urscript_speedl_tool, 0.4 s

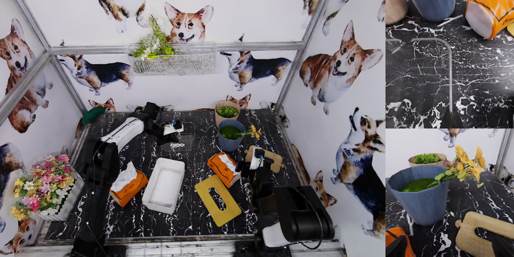R 250 767 482, 3 20 98, 100 4 -3, 93. L -87 779 587, 71 70 6, 2 7 -100, 3. Camera 882, -1 76 65, 100 1 0

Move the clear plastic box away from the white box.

speedl(in_tool([0.000, 0.000, 0.000, 0.00, 0.00, 0.00]), a=5) # right
rq_move(0) # right
speedl(in_tool([0.001, 0.000, 0.000, 0.00, 0.01, 0.01]), a=5) # left
rq_move(117) # left
